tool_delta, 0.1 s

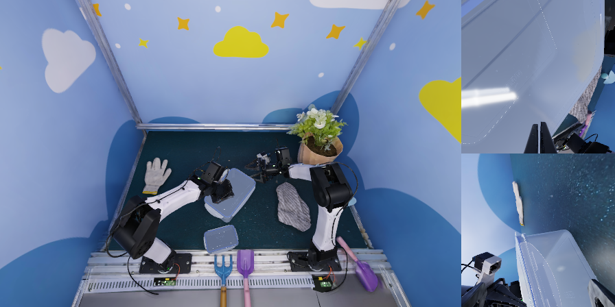R 119 799 526, -94 34 7, 33 94 -6, 90. L 27 786 393, 60 78 19, 74 -63 25, 0. Camera 885, 2 78 63, 100 -3 0

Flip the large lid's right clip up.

R481488511505497497501 L491472505509497496500
